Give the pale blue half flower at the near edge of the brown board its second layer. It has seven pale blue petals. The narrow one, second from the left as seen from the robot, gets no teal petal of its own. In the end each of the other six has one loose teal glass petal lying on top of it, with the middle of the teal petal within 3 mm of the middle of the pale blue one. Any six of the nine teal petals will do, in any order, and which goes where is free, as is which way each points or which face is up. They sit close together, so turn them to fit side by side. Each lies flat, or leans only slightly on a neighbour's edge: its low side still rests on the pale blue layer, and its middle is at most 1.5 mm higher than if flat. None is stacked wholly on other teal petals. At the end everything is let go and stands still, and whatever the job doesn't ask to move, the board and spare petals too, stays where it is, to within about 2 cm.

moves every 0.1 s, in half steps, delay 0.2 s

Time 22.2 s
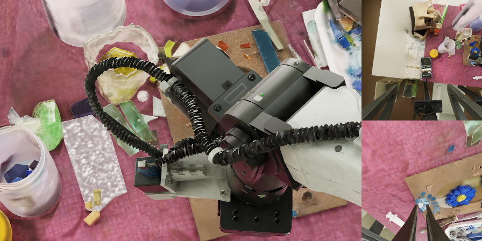C567 R518686304498600503513498599016 L436622263484588545594500535094

R498524496494520494500
R494518496498508496500
R490514498500502500500
R488518498500498500500
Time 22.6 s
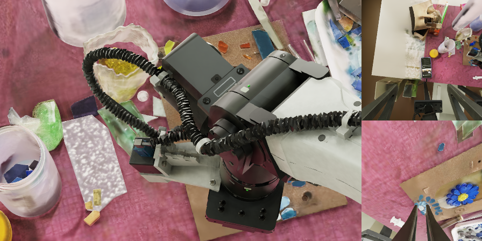C567 R517689304500600500522500597016 L436622263484588545594500535094

R490522498500496500500
R492524496498494498500
R492522494498494498500
R492518496498492498500
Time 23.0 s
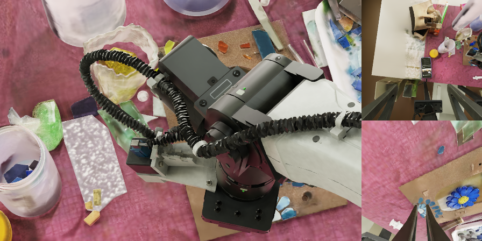C567 R516691304500600501522499598016 L436622263484588545594500535094

R492516496498492498500
R494514496498494498500
R494512496
R494508496
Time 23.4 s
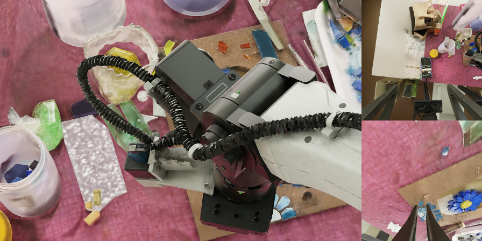C567 R516693304500600500519500598016 L436622263484588545594500535094

R494508496
R494508496
R496506496
R496502498
hold
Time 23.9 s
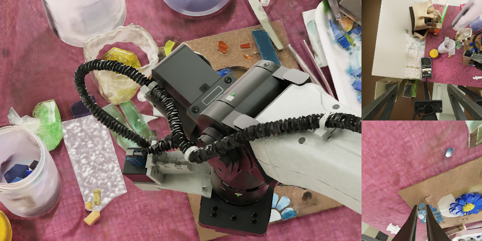C567 R515694304501600499518500598016 L436622263484588545594500535094

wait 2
R500502502
R498506502
R498506502
R498506502
hold
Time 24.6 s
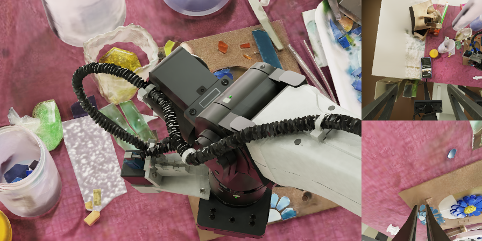C567 R515695304501600499518500598016 L436622263484588545594500535094

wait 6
R498502502
R500502502
R500500502
hold
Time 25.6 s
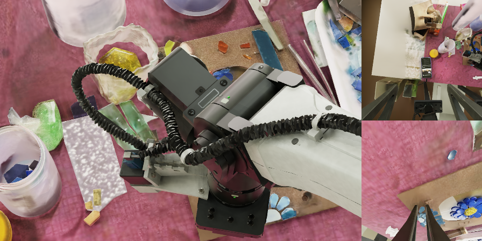C567 R515695304501600499518500598016 L436622263484588545594500535094

hold
R500500500500500500492
R500500500500500500492
hold
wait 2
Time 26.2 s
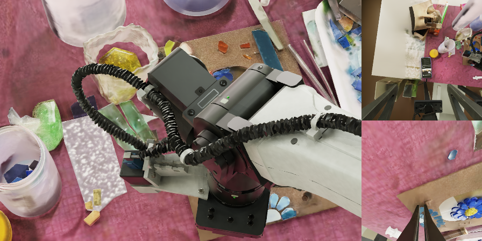C567 R515695304501600499518500598009 L436622263484588545594500535094

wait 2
R500478500
R500458500502500502500
R502444500502516502500
R506434500502532502500
R512440502502546502500
R520446502502556502500
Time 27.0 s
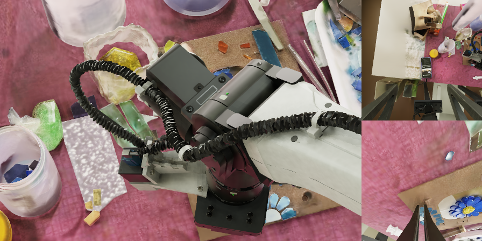C567 R515693304501600499521501598009 L436622263484588545594500535094

R526452504504560502500
R530456508504562504500
R536458510504564504500
R542462510504566502500
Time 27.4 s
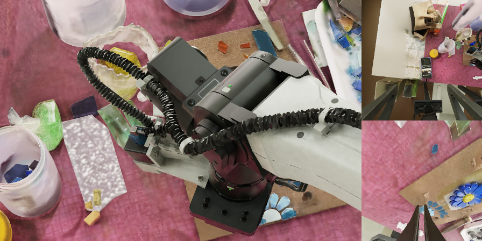C567 R516690305502600499542500591009 L436622263484588545594500535094

R544468504502564502500
R548474498500564500500
R548478498500564500500
R544478500500564500500
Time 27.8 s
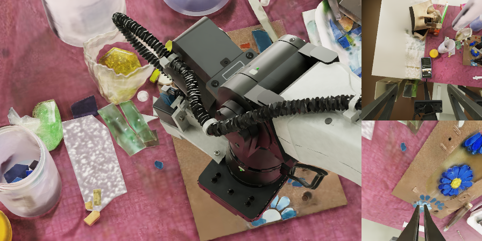C567 R520689308501600500566500575009 L436622263484588545594500535094

R540478500502564502500
R536478500502564502500
R530480498502564502500
R524480500504564502500
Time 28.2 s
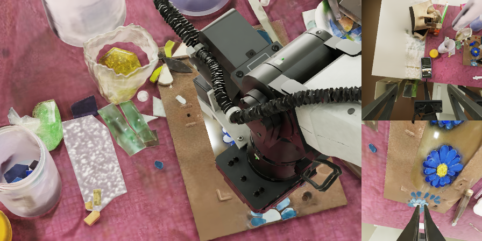C567 R526689309501600499586499552009 L436622263484588545594500535094

R514492496504564502500
R508500496504562504500
R504498500506550504500
R498500502506530504500
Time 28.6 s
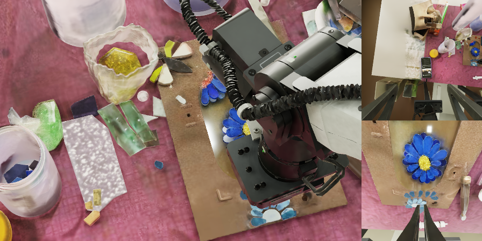C567 R528691308502600498595499530009 L436622263484588545594500535094

R496500504506516504500
R498504502504506504500
R500508502504502502500
R500510500502500502500
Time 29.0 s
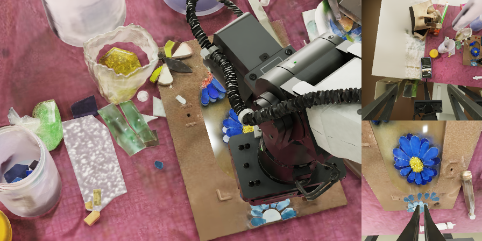C567 R527692309501600499598499521009 L436622263484588545594500535094

R500510498
R502512496500498500500
R502512496
R502512494498496500500
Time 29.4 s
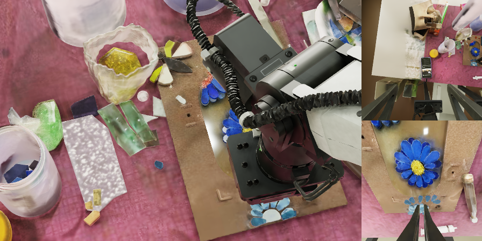C567 R526692310500600501598500521009 L436622263484588545594500535094

R502510494
R504508494
R504508492
R504508492
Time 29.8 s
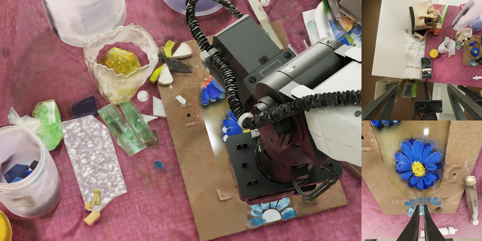C567 R526693310500600501597500523009 L436622263484588545594500535094

R504508492
R502504494
R500502496
hold
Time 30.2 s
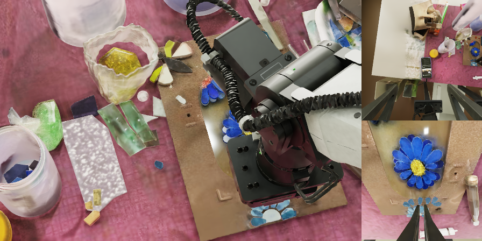C567 R527694309500600500597500523009 L436622263484588545594500535094

hold
hold
hold
hold
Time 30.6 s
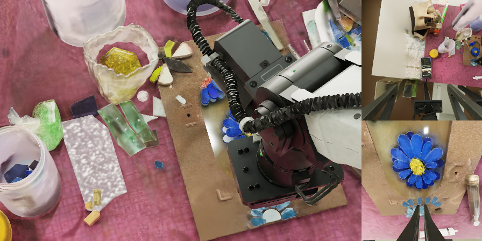C567 R527694309500600500597500523009 L436622263484588545594500535094

hold
R498500498
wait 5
R500500500500500500510
R500500500500500500510
R500500500500500500508
hold
hold
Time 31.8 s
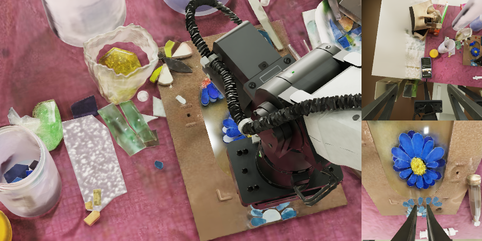C567 R527694309500600500597500523019 L436622263484588545594500535094

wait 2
R500478500
R500458500
R502450500498484500500
R502442504498470500500
R506446506500456502500
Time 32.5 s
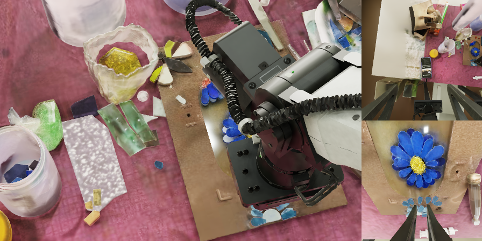C567 R527693308501600499596499526019 L436622263484588545594500535094

R512454504500450502500
R520460504500446502500
R522460508502444504500
R526460510504444504500
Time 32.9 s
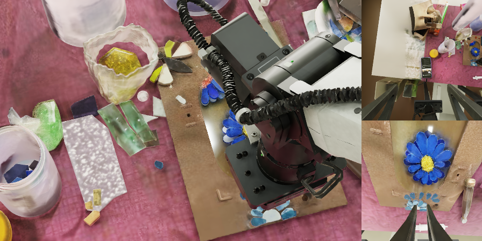C567 R527691308502600497588499548019 L436622263484588545594500535094

R530462510502444504500
R532466506502444504500
R534472502500444502500
R536476500500444502500
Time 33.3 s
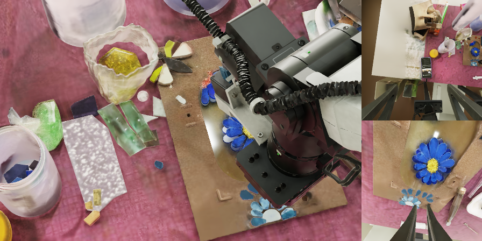C567 R530689310501600499574500567019 L436622263484588545594500535094

R532476500500442502500
R530478500500442502500
R526478502502442502500
R522480500502442502500
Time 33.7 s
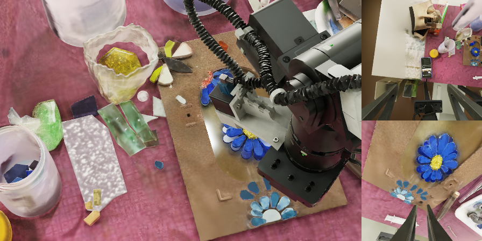C567 R534689311502600498554501584019 L436622263484588545594500535094

R518480502502444502500
R510492504502446504500
R504502506504450504500
R500506506504460504500
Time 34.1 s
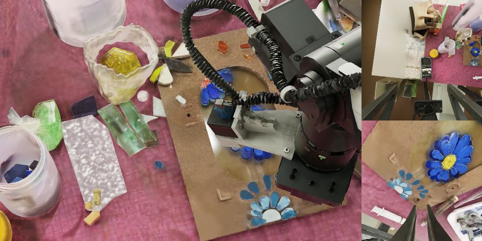C567 R536690310502600497530502596019 L436622263484588545594500535094

R496508508504470504500
R494508510504478504500
R496510508502482502500
R498514506500486502500
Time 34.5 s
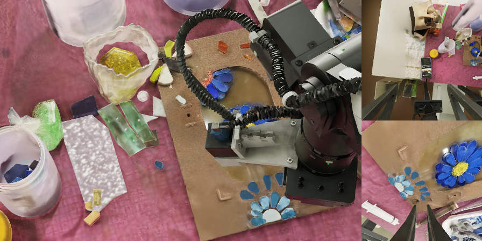C567 R536692311501600499513501599019 L436622263484588545594500535094

R498516504500488500500
R500516502500490500500
R500514500498492500500
R498512500498492500500
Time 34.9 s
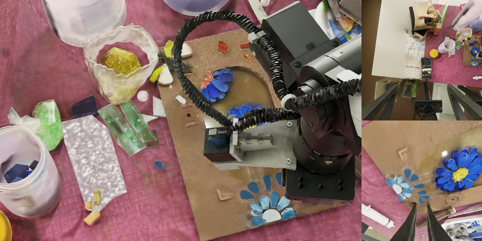C567 R535693311501600500508500600019 L436622263484588545594500535094

R498512502498492500500
R498508500
R500506500
hold
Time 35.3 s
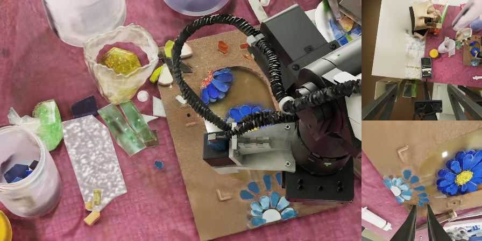C567 R535694312501600500505500600019 L436622263484588545594500535094

R500504498
R500504498
R500504498
hold
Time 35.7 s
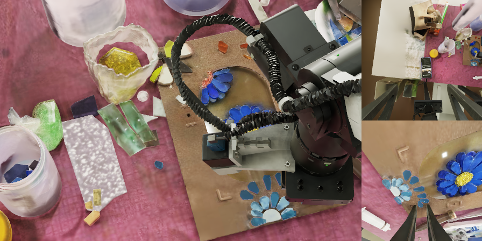C567 R535695312501600500504500600019 L436622263484588545594500535094

hold
hold
hold
R500500500500500500489
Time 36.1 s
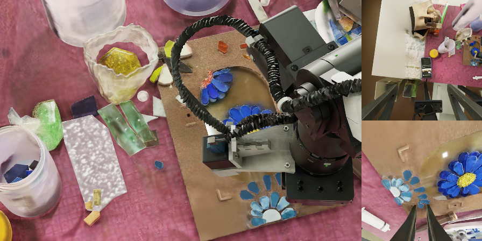C567 R535695312501600499503501600019 L436622263484588545594500535094

R500500500500500500489
R500500500500500500494
hold
hold
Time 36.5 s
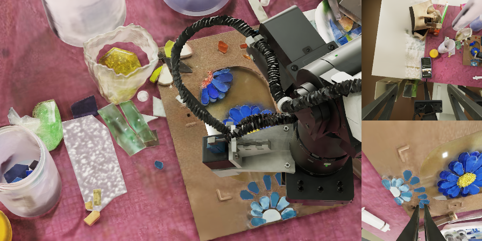C567 R535695312501600499503501600009 L436622263484588545594500535094

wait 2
R500480500
R500458500
R496438490500484500500
R490418482502468502500
R484428472504454502500
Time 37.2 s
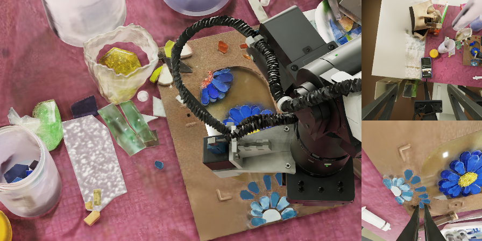C567 R535693311502600498500502600009 L436622263484588545594500535094

R482440464504448504500
R484470474504446502500
R492492482502450502500
R500502488500460500500
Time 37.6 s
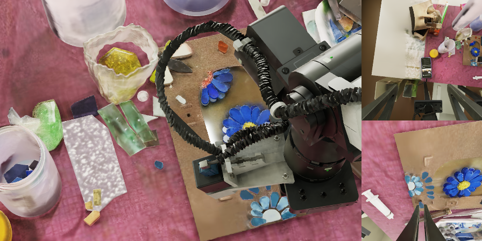C567 R532688308501600499479501598009 L436622263484588545594500535094

R498504498502470502500
R492504504504478504500
R490508502504482502500
R492510500502486502500
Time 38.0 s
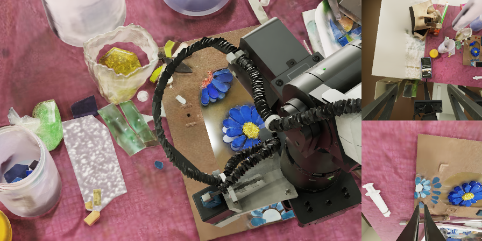C567 R532690306502600499462502592009 L436622263484588545594500535094

R492512500502488502500
R494512500500492500500
R496512500500492500500
R494508500500494500500
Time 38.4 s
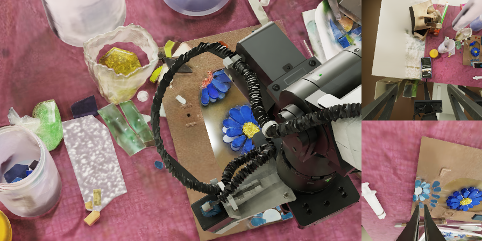C567 R531692306501600499457501590009 L436622263484588545594500535094

R496506500502494502500
R496504500
hold
hold
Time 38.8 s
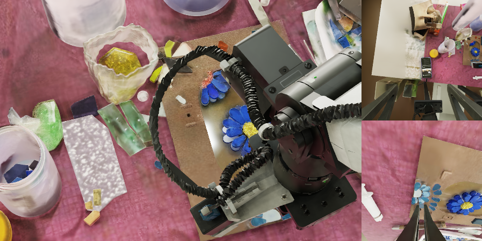C567 R531693306501600499455501589009 L436622263484588545594500535094

hold
hold
hold
hold
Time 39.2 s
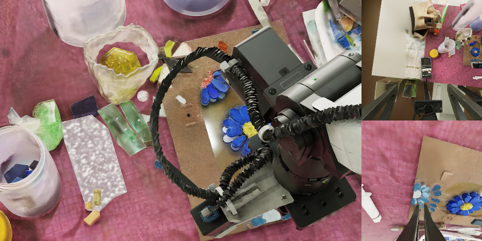C567 R530693306501600500454501589009 L436622263484588545594500535094

hold
hold
R500498500500500500509
R500500500500500500509
R500500500500500500508
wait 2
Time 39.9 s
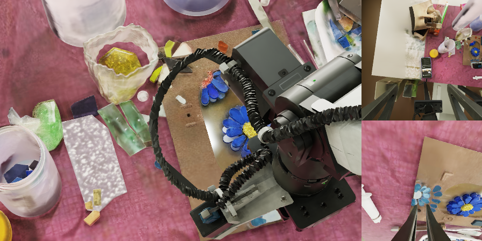C567 R530693306501600500454501589018 L436622263484588545594500535094

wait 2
R500478500
R500458500
R490450502500514500500
R480442506502530500500
R462450508504544502500
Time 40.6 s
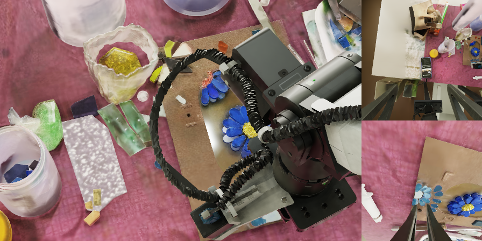C567 R530692306501600499454502589019 L436622263484588545594500535094

R454462506502554500500
R456478506498558498500
R460492506496562498500
R476514502496562496500
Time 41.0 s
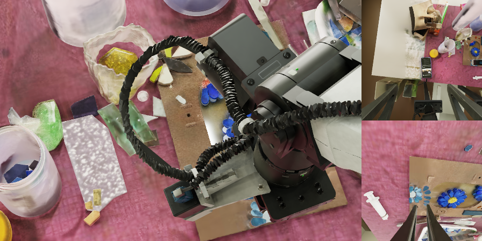C567 R522686308499600502470498595019 L436622263484588545594500535094

R488522498496558496500
R490522502498550498500
R492520506500532498500
R490520508502516500500
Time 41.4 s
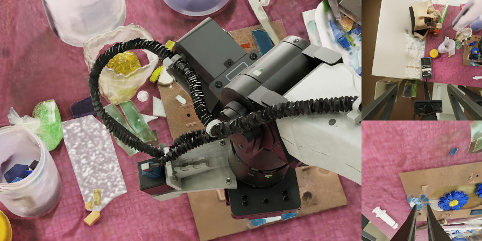C567 R519689307501600499493501600019 L436622263484588545594500535094

R490520508502506500500
R490520508502502500500
R494522506500500500500
R496520504
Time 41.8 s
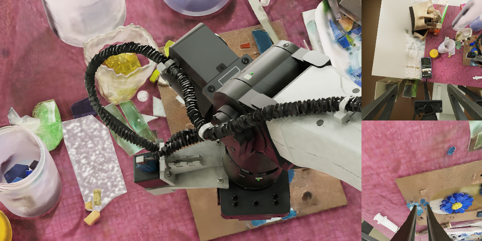C567 R518692307500600500497500600019 L436622263484588545594500535094

R496518502500498500500
R496514502
R496514502
R498512502
